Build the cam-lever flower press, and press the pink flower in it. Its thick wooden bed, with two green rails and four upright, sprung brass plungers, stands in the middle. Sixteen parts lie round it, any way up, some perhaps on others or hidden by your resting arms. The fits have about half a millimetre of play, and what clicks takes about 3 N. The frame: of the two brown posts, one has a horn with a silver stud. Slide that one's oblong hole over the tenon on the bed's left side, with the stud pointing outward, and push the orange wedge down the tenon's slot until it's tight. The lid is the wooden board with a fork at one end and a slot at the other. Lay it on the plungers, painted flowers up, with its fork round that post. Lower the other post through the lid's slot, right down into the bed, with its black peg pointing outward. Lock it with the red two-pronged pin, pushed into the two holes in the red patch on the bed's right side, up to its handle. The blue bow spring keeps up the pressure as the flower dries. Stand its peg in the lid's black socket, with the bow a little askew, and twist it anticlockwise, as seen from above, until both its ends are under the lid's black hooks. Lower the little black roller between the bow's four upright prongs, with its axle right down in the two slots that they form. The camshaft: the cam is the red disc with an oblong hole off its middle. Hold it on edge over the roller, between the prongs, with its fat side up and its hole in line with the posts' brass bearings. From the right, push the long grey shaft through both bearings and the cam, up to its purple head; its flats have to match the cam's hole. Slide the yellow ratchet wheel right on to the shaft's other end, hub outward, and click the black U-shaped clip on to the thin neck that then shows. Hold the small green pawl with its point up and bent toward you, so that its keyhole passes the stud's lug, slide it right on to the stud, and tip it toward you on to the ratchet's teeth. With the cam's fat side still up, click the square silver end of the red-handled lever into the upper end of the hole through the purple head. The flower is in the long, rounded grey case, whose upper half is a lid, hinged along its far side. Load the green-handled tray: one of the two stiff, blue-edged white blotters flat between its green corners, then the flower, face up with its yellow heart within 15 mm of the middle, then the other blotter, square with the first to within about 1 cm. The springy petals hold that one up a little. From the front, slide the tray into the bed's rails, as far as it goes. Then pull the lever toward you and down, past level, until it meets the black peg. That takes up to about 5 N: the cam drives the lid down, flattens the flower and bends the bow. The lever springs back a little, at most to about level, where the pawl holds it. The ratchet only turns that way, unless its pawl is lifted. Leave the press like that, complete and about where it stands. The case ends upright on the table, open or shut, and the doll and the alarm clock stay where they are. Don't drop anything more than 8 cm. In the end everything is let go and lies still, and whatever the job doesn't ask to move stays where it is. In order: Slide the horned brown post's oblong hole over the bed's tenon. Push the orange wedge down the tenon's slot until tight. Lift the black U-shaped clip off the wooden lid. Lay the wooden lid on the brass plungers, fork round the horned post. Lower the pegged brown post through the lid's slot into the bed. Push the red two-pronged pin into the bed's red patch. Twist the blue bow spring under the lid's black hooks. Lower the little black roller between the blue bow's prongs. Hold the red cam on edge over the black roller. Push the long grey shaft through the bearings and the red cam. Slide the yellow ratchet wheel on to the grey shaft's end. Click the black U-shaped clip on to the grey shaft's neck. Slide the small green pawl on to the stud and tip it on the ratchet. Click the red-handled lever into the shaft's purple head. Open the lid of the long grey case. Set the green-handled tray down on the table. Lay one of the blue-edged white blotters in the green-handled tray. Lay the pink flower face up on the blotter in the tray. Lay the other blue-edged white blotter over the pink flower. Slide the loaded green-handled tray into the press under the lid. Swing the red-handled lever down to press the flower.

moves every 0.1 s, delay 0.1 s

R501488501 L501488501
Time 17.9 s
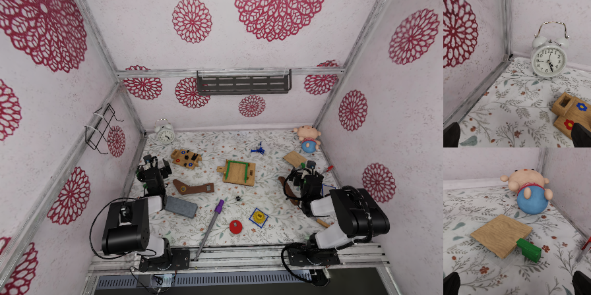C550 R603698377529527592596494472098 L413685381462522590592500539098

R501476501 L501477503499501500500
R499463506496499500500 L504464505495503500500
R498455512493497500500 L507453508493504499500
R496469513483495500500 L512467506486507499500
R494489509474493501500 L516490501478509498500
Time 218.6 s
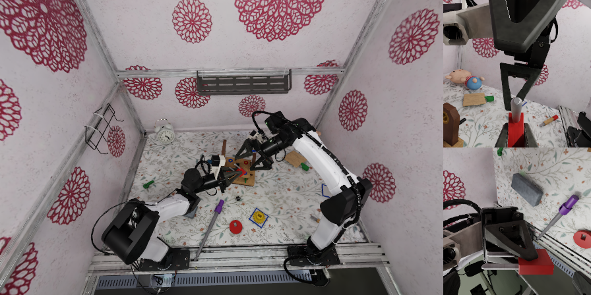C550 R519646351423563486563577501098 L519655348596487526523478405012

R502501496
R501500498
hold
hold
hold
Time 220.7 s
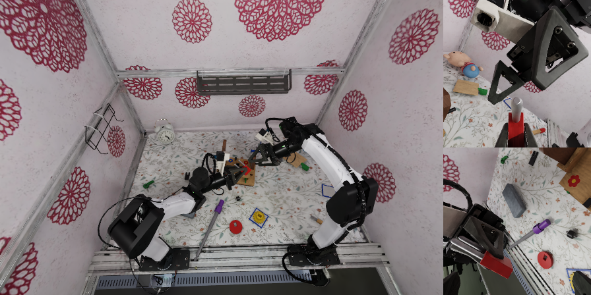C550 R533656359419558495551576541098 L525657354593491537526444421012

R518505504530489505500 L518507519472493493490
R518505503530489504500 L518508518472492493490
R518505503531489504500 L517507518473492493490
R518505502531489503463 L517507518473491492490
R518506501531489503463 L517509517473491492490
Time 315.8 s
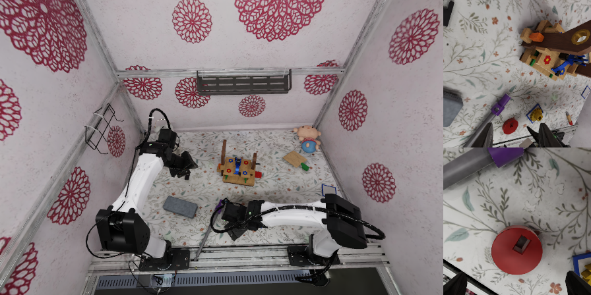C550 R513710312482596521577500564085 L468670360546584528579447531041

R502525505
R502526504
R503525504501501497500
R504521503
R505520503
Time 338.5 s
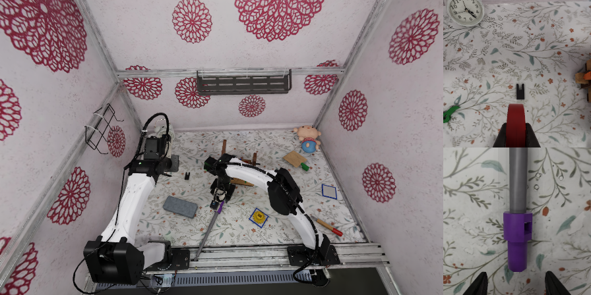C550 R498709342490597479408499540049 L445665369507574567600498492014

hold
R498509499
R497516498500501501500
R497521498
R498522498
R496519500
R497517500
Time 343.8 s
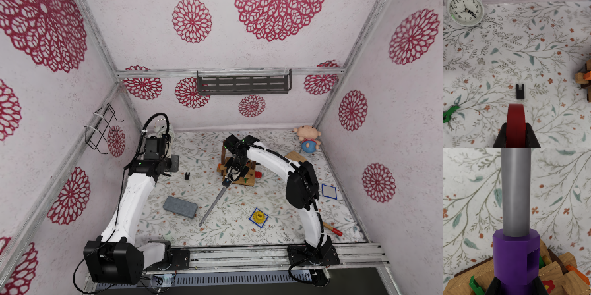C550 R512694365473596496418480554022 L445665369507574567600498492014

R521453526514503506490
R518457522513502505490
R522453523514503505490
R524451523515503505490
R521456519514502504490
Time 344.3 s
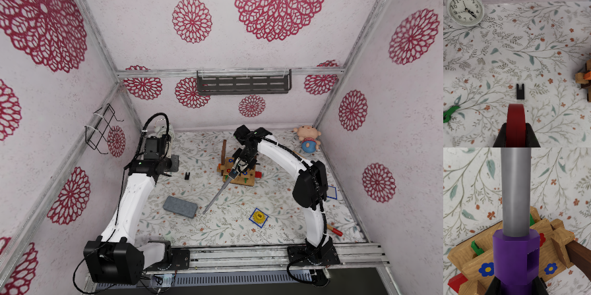C550 R520685372470595505422472556022 L445665369507574567600498492014

R524453520515503505490
R525451521516503505490
R521456518514503504490
R526455520514504504490
R529455521515506504490
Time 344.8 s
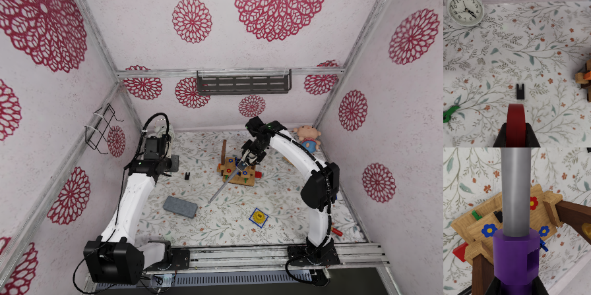C550 R528676378467593515427465558022 L445665369507574567600498492014

R525460517513505503490
R530461519513508504490
R533463521512510505490
R527468518511509505490
R531470520511511505490 L512497506
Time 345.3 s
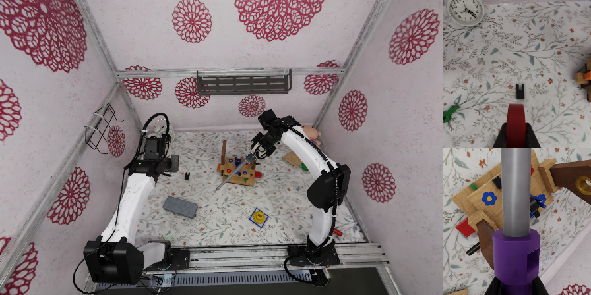C550 R540670384467591524434460564022 L445665369507574567600498492014

R531473521510513506490 L523495513499502500490
R532476521509514507490 L534493520
R531477520509515507490 L539490525
R529477518509514507490 L535490523501500500490
R526475517509513507490 L535491521
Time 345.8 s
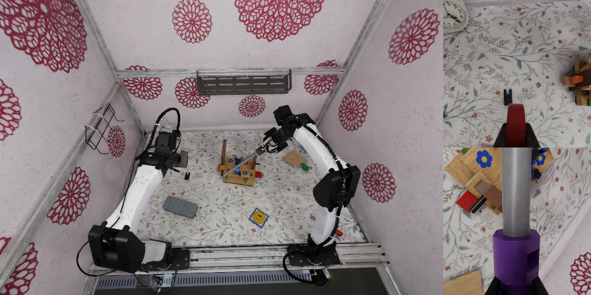C550 R553669390469590531447457573022 L457664375510575565599498487014

R525474516510512507490 L536492520
R526474516510512507490 L539492519501498501490
R528474515510512507490 L540494517
R528474515510513507490 L540495515501498501490
R528474514510513506490 L539497513
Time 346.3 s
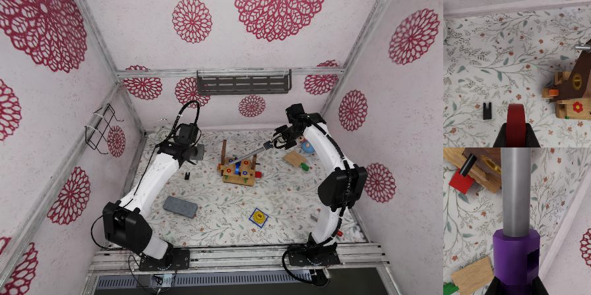C550 R565667394470588537462453580022 L474662382511575565599498485014

R528474513511513506490 L540498511502498501490
R528474512511512506490 L541499509
R529473512511512506490 L542500508502498501490
R530472512511512505490 L543500507502498500490
R531473511511513505490 L542502505502498500490
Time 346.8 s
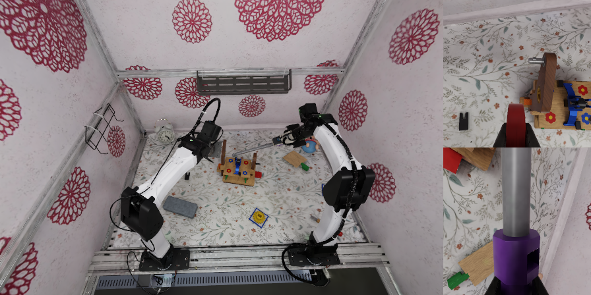C550 R577667397472586543477451584022 L492662385512574566599499483014

R530474510511513505490 L541503504502498500490
R531477508510512505490 L542504502503498501490
R532479507510512504490 L543505502503498501490
R532481506509512503490 L542507501503498501490
R534489503506512501490 L540512504503498500490
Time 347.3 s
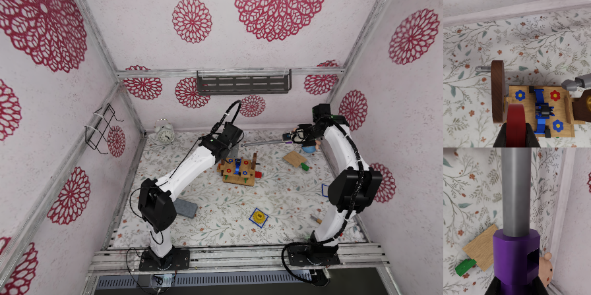C550 R589667398476585547493450586022 L510664385514573567598499480014

R535495501504511500490 L536517508503498500490
R528495500504509499490 L527514510503498500490
R527502497501508498490 L517514515503497499490
R527508495499507497490 L509512517504497499490
R524506496500506496490 L505508516504497499490
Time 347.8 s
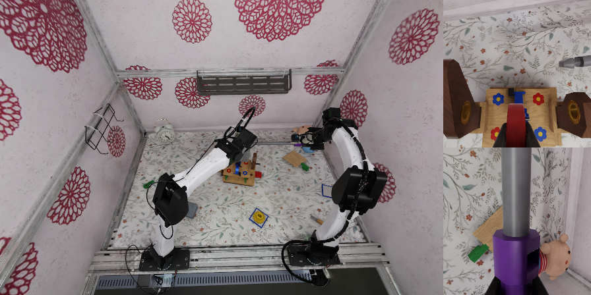C550 R600672396480587544502455589022 L519671386514573567598499480014

R526512493497506496490 L505511514503498499490
R530516490495507495490 L503517513502498500490
R526514492496505496490 L501518511
R527520489493505496490 L500517508
R527524486492505496490 L501512506
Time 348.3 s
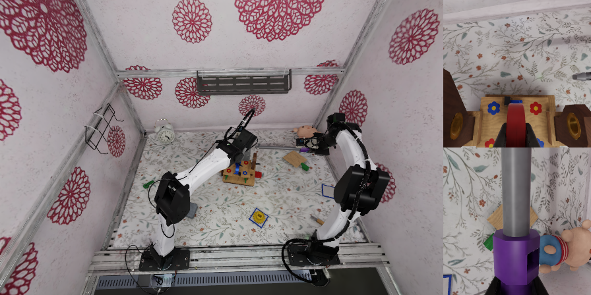C550 R608679391485591538509463593022 L520673389515571569598498481014

R523521488493504496490 L501509506
R524522482491504497490 L501509505
R524521479490504497490 L500509505
R520516482492503497490 L500508504
R509509474491502501490 L499506503
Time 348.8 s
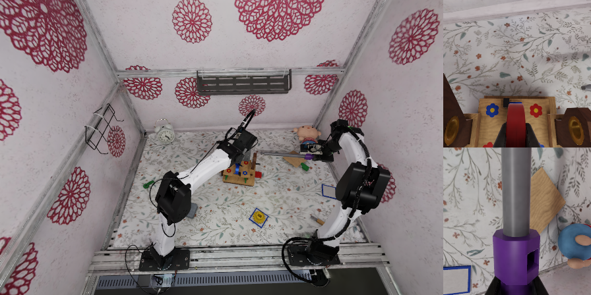C550 R615688384487596526515476596022 L521675390515571569598498481014

R498500471492501505490 L499502502
R494496471492500506490
R487489476495499507490
R485484482498499506490
R484482486500499505490
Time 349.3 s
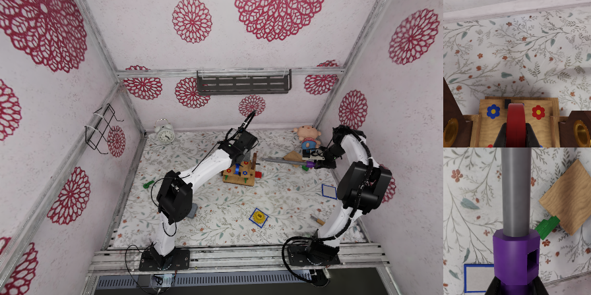C550 R614691375481597514518489598022 L520676391513571569598499482014

R485481488501499504490
R487482490502499503490
R487484492502499503490
R486486495
R486487496
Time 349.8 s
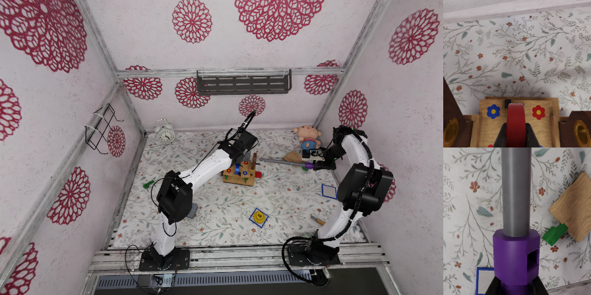C550 R610688372477597512517492598022 L520676391513571569598499482014

R486487497
R488487497
R492487498503501501490
R495488498503501501490
R496488498
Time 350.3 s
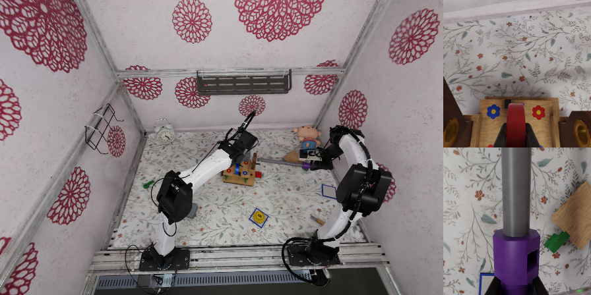C550 R607688372476596512517493598022 L520676391513571569598499482014

R497488498503501500490
R497488498503501500490
R497490498
R498494499
R498498500
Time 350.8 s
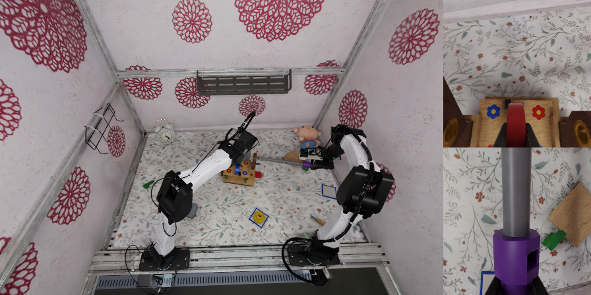C550 R607685372476596515518490598022 L520676391513571569598499482014

hold
hold
hold
hold
R501502500
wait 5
R501500501 L501501499
R501499501500499500490 L502503498
R499499501 L503505497
R498499502 L504507497501501501490
R496499502 L504509497
R495499503 L503511497
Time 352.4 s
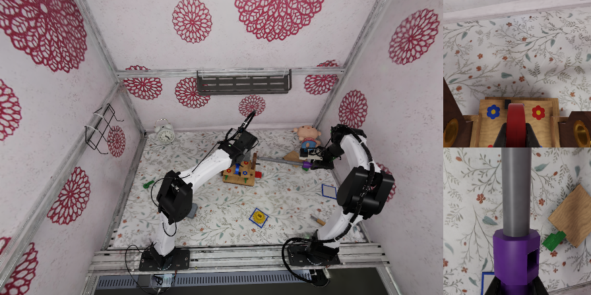C550 R606685371476596514518490598022 L520676391514570570598499482014

R494499503 L502510497
R494499503 L501507498
R494499503 L501505498
R494499503 L502505498
R494499503 L502505497
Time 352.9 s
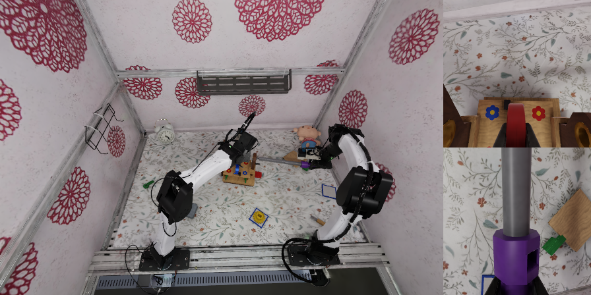C550 R604685372476596514517491598022 L520677391514570570598499482014

R494499503 L501506497
R495499503 L501505498
R496499503 L501503498
R498499502 L502499499
R498499502
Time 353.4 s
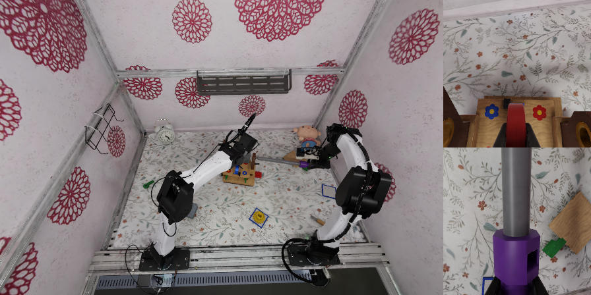C550 R603685372476596513518491598022 L521679390513570570598500482014

R498499502
R499499502
R499499502
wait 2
R497500502
R494500502
R492500503
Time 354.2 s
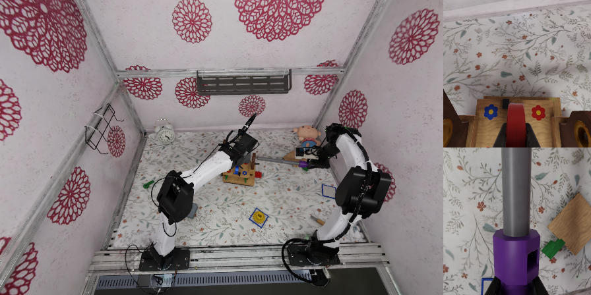C550 R601685373476596514517490598022 L521678390513570570598500482014

R491500502
R495500501
R495500501
R494500501
R492501501
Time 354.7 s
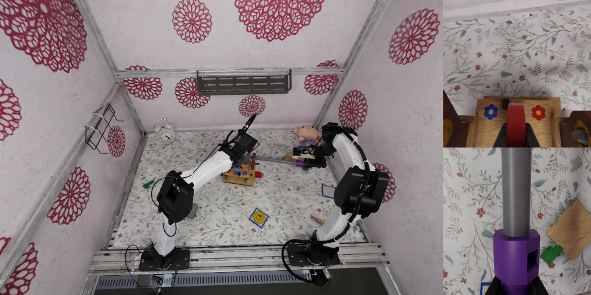C550 R598685373476596514517490598022 L521678390513570570598500482014

R493501501
R494500501
R495499501
R494499501
R494499501
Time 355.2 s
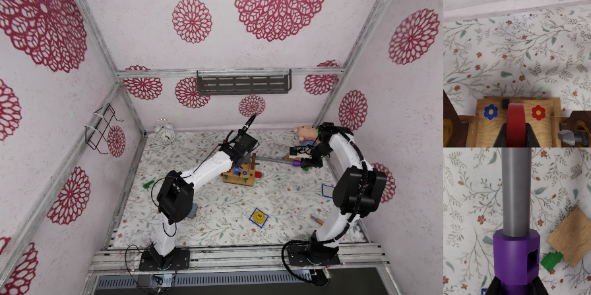C550 R595685374475596513517491598022 L521678390513570570598500482014

R494499501
R493499501
R493499501
R494499501
R495499501
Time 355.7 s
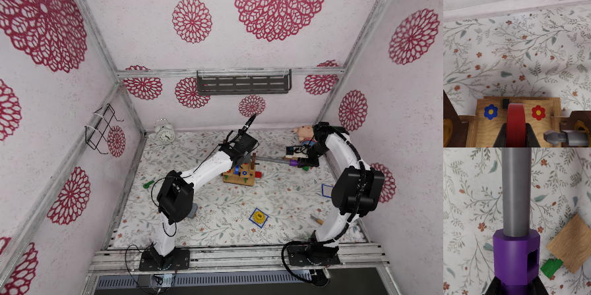C550 R591685375475596513517491598022 L521678390513570570598500482014

R495498501
R494499501
R495498501
R497498501
hold
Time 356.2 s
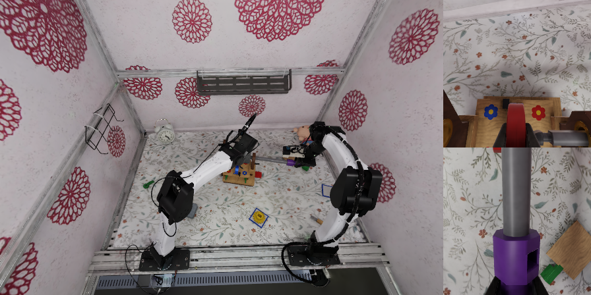C550 R588685375475596513517491598022 L521679390513570570598500482014

R502498501
R503498501
R503498501
R503498500
R503498500
R503499500
R503499500
R503499500
R502499500
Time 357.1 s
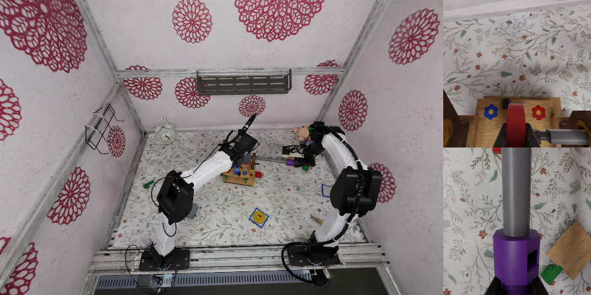C550 R588685375475596514517490598022 L521679390513570570598500482014

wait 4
R499501500
R497500501
R496501501
R495501501
R493500502
R492500502
R492501502
R493501502
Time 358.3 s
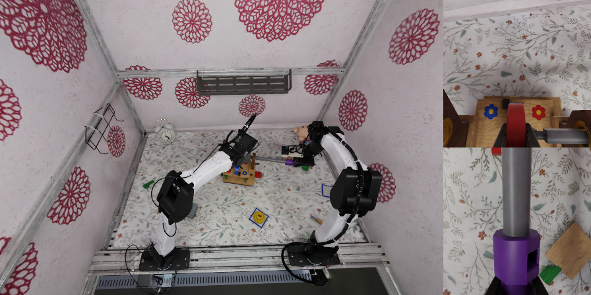C550 R586685375476596514517490598022 L521679390513570570598500482014

R493501502
R494501501
R495501501
R497501501
R497501501
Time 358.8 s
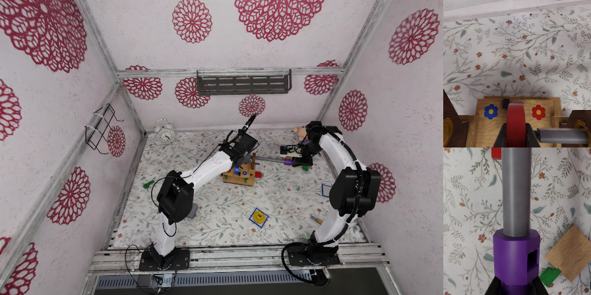C550 R585685376476596514517490598022 L521679390513570570598500482014

R497501501
R498501501
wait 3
R497500501
R494500502
R491500502
R489500503500499501490
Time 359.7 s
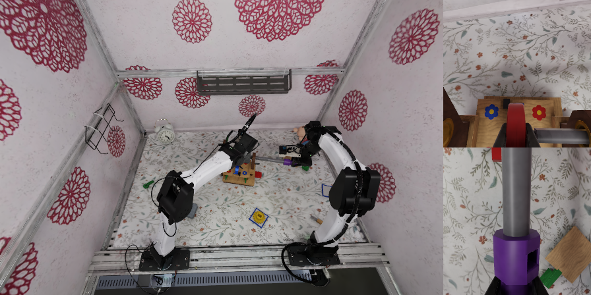C550 R584685376476596514518490598022 L520678391512570570598501483014

R491500503
R490500504 L502501498
R489500504 L502501498
R488500504 L502501499
R489500504
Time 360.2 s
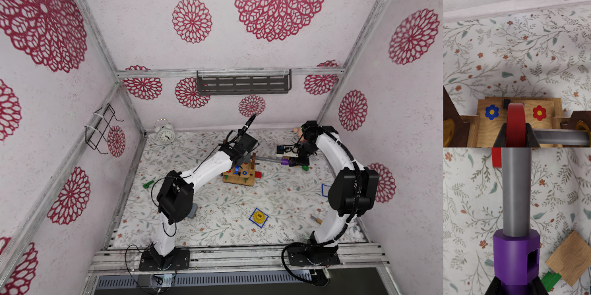C550 R581685376476596514518490598022 L520678390513570570598500482014

R489500504
R487501504
R486501505
R486501505
R487502505
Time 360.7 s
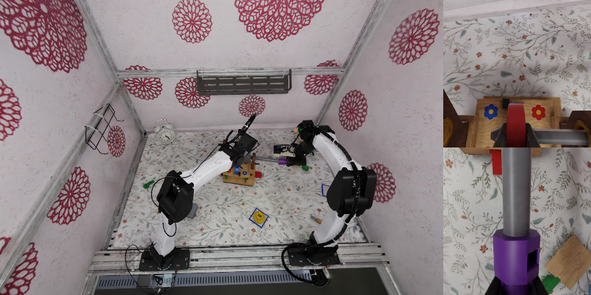C550 R578684377477596515518489598022 L521679390513570570598500482014

R487502505
R487502505
R487502505
R487502505
R487502505
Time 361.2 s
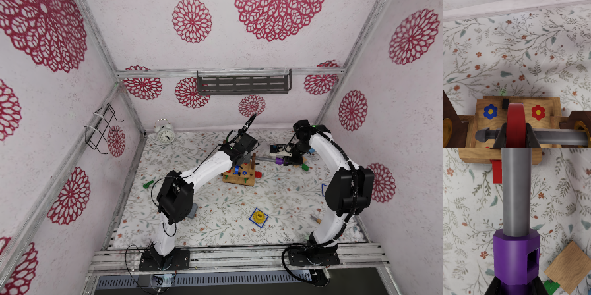C550 R574684377477596515518489598022 L521679390513570570598500482014

R487501505
R487501505
R486502505
R487502505
R487502505
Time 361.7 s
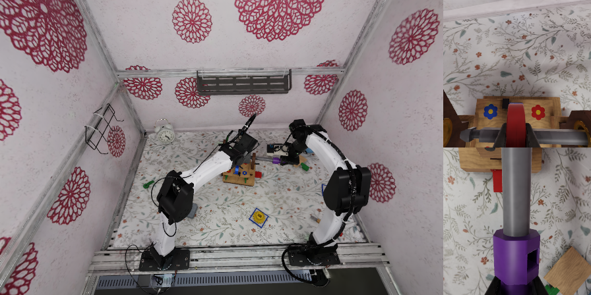C550 R571684378477596515518489598022 L521679390513570570598500482014

R487501505
R486501505
R486501505
R486501505
R487501505
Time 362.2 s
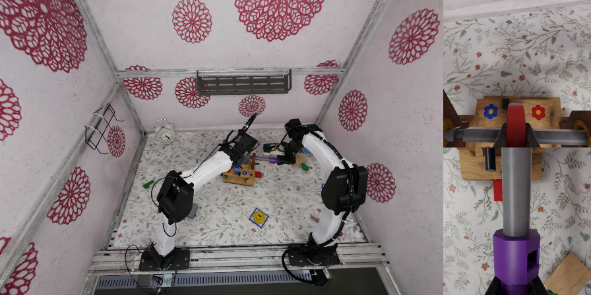C550 R567685378477596515518489598022 L521679390513570570598500482014

R487501505
R487501505
R487501505
R485502505
R482502505
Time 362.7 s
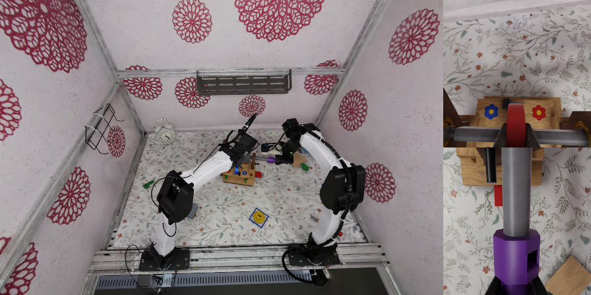C550 R565684379477596514518490598022 L521678390513570570598500482014

R480502506
R500500500500500500490
hold
hold
hold
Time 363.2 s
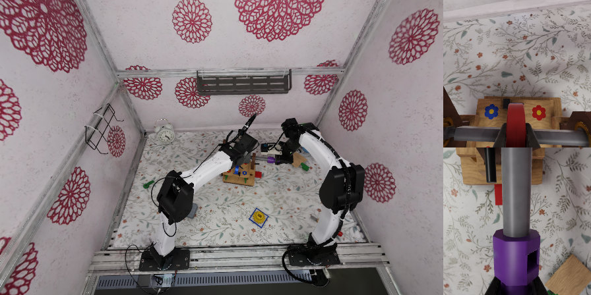C550 R565684378479597513519491598022 L521678390513570570598500482014

R500501501
R501501502500498503490
R501501502500498503490
R500501502500498502490
R496501502500498502490
R493501502500497503490
R490501503500497503490
R489501503500498503490
R489500504500498503490
R486501504500498503490
R483501505500498503490
R481501506501498502490
R481501506501498502490
R478501507501498503490
R475501508501497503490
R473501509501497503490
R472501509501497504490
R500500500500500500490
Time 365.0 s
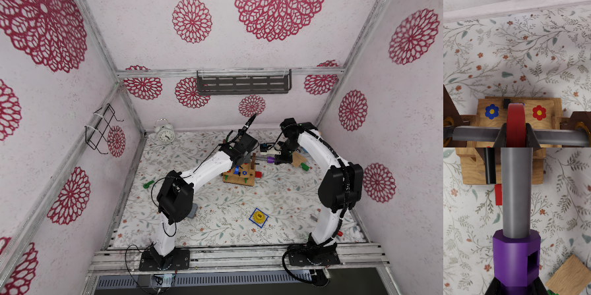C550 R564685379480597513518491598022 L520678390512570570598501483014

R500500500
R505500498
R503499498
R503499498
R503499497 L499500500500500500526
R503499497 L499500500500500500526
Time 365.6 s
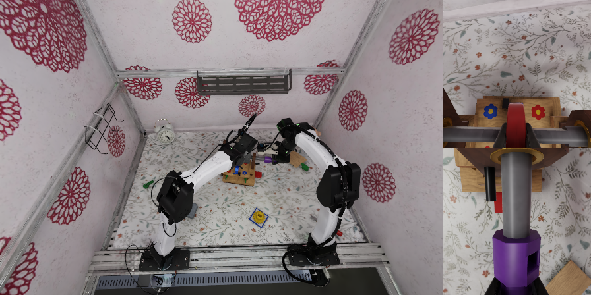C550 R562685380479597513517490598022 L521678390513570570598500482018

R503499498 L499500500500500500520
R503499498
R503499498
R502499498
R502499498 L497491491
R501499499 L496482483
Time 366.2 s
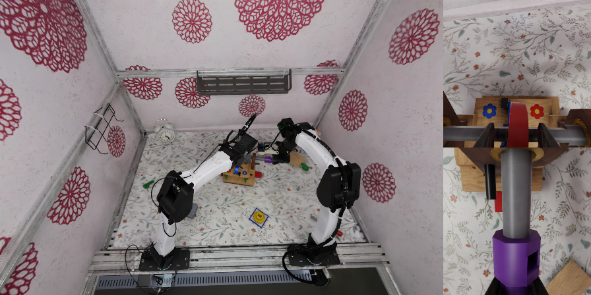C550 R562685380479597513518491598022 L521679390514571569598499481038

L494474474
L493464469
L492469478
L491481488502497501500
L482489498501496502500
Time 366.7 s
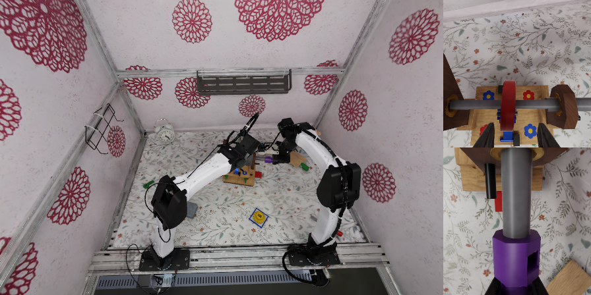C550 R562685379479597513518491598022 L522670382516570569598498479038

L476490503500497502500
L472487505500497501500
L474486505
L479485502
L484488499
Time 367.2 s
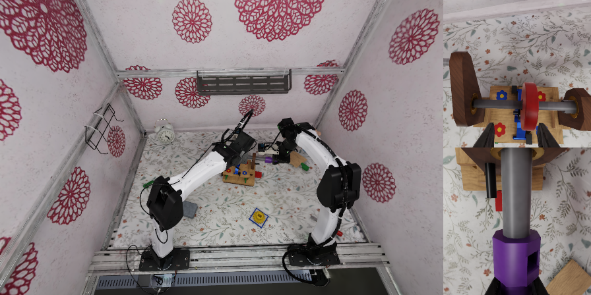C550 R562685379479597513518491598022 L515668384513570570598499483038

L486490498
L485491499
L485491500
L486490499
L486490499
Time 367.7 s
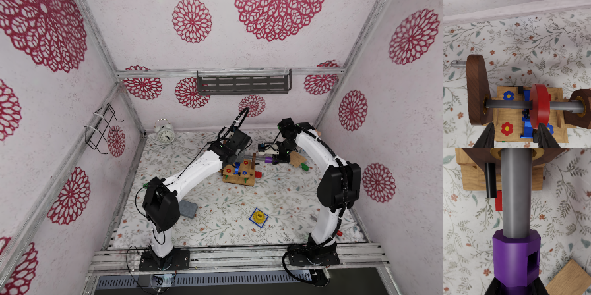C550 R562685379479597513518491598022 L512667384513571570598499482038

L489491499
L491492498
L493494498
L494494498
L494494498
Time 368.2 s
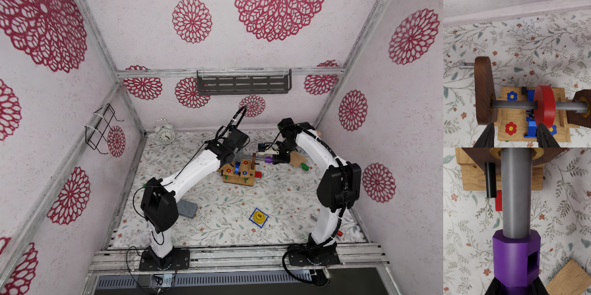C550 R562685379479597513518491598022 L510666384513571569598499482038

L494494498
L494494498
L496496499
L498499500
hold
L500502500
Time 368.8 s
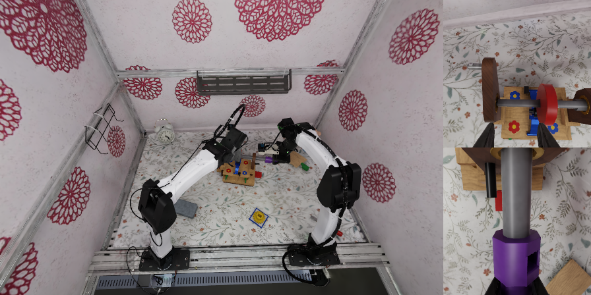C550 R562685379479597513518491598022 L509664383513571570598500482038

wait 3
R497500500
R495500501
R492500502
R493500502
R490499503500499500490
R488499504
R486500504
R485500505
R483501506
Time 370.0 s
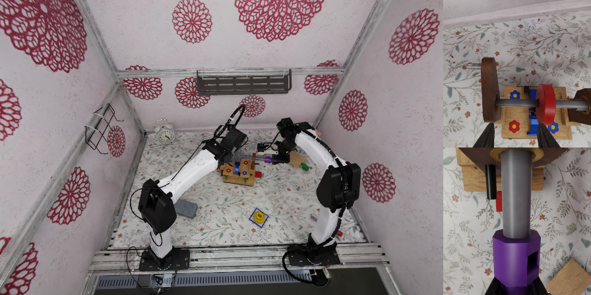C550 R562684379481597513518491598022 L509664384513571570598500482038

R481501507
R479502507
R478503507500498503490
R477504507500498503490
R475504508500498503490
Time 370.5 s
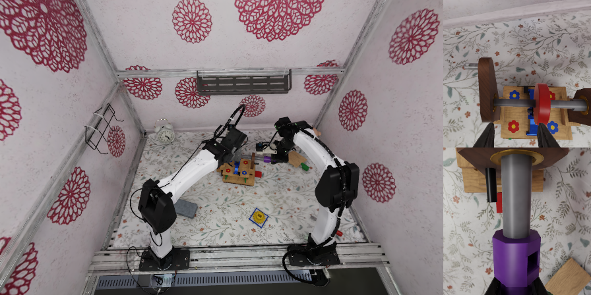C550 R560684379482598513518491598022 L509664383513571570598500482038

R474504508500498503490
R475504507500498504490
R474504507500498504490
R473503507500498505490
R471503507500497505490
